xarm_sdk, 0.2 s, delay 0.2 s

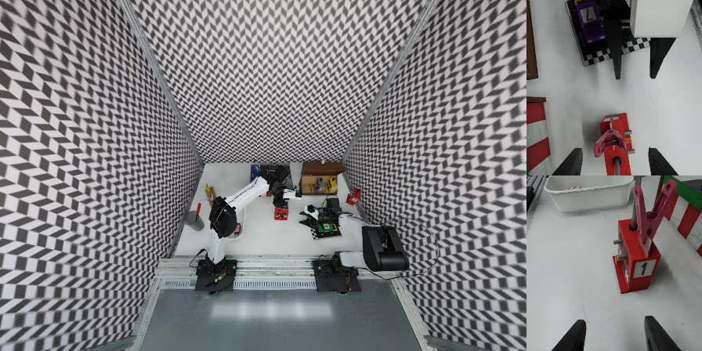R 234 -151 88, 18 88 -43, 98 -20 -1, 45. L 280 -62 176, -10 -53 -84, -98 20 -1, 52. Camera -112 59 896, 63 1 -77, 0 -100 -1
right.set_servo_cartesian([233.7, -151.1, 88.1, -179.1, -64.5, 77.7])
right.set_gripper_position(362)
left.set_servo_cartesian([279.9, -62.4, 176.0, -179.6, -32.4, -101.6])
left.set_gripper_position(422)

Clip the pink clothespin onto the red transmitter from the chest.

right.set_servo_cartesian([233.7, -151.1, 88.0, -179.4, -64.5, 77.9])
right.set_gripper_position(351)
left.set_servo_cartesian([279.7, -62.0, 172.9, -179.6, -31.6, -101.1])
left.set_gripper_position(416)
